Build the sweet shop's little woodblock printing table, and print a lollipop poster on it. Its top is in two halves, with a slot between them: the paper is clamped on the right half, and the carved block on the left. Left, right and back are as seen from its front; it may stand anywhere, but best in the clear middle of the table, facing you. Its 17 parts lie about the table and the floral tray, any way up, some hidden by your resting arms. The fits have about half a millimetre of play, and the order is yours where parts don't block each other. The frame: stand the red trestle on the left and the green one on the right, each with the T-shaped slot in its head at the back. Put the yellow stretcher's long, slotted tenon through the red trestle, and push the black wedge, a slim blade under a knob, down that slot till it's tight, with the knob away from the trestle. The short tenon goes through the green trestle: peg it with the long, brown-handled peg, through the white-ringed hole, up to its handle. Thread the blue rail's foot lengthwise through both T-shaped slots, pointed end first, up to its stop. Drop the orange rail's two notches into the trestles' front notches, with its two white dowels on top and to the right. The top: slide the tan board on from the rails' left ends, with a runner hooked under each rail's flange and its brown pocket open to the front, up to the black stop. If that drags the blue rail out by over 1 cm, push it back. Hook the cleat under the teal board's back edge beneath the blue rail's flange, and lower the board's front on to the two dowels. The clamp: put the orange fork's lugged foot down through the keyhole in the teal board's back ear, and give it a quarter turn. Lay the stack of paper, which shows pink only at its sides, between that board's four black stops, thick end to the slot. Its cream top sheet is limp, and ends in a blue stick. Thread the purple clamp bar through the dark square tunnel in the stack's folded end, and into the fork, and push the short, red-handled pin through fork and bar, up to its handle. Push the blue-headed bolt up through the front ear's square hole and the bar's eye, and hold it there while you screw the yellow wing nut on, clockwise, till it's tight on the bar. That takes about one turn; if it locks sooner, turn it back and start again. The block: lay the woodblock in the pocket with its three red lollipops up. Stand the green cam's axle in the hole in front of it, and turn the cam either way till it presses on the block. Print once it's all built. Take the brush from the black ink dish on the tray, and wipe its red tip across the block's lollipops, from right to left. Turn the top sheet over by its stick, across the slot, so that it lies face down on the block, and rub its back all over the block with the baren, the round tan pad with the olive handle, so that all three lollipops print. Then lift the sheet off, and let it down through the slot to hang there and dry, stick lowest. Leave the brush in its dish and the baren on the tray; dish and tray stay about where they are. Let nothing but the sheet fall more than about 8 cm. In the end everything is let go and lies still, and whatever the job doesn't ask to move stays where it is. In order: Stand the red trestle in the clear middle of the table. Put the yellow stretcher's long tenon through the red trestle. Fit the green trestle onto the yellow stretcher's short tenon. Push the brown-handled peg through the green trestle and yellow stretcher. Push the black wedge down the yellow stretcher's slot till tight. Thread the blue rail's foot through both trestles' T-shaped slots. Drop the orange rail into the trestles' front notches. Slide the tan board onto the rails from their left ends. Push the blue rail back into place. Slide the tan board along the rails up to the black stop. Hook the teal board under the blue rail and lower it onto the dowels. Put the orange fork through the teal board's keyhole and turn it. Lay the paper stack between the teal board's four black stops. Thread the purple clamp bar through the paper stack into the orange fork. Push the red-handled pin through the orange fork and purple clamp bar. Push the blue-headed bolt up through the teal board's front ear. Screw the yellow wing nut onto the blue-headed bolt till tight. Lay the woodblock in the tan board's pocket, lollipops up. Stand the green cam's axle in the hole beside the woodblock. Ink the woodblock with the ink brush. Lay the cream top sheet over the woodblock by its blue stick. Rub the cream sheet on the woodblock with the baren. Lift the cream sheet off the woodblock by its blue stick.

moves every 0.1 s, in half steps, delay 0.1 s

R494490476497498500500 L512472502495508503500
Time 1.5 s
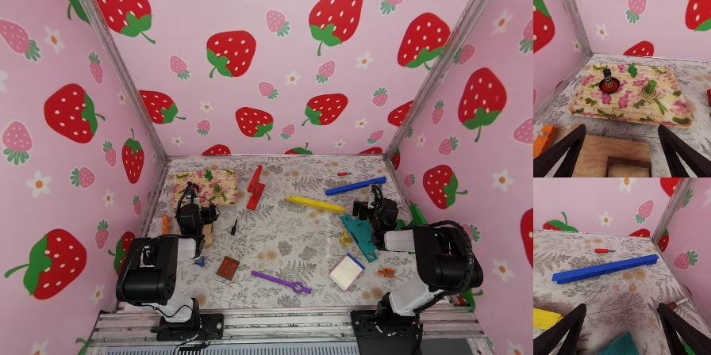C550 R605701386515541590598486490095 L432700381482542589598501519095

R486480454496494499500 L521444502488516505500
R480468434493492499500 L530416505485524508500
R481472448496492499500 L527424505489520507500
R474480450487486497500 L531446485478524508500
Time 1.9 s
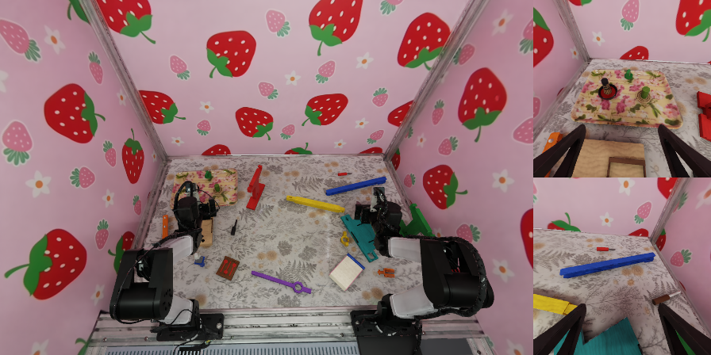C550 R604694379515540590599486490095 L434687383487542590599503513095

R468492442476482498500 L535468464467526509500
R463488432471478497500 L540454458465530507500
R461482431469476497500 L543438450471532507500
R460486435466476497500 L543444437468532507500
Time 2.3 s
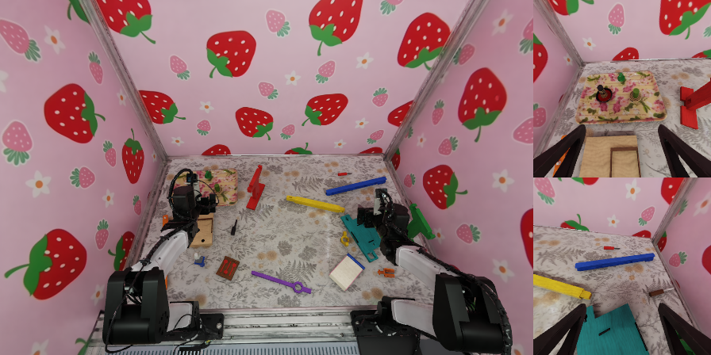C550 R601689371509546588599484498095 L438678380495552586600507501095

R461486438463476498500 L542458425464532506500
R460480435464476499500 L541468414462532505500
R463478429464476499500 L540474406463530503500
R462476427465476502500 L539476397465530502500
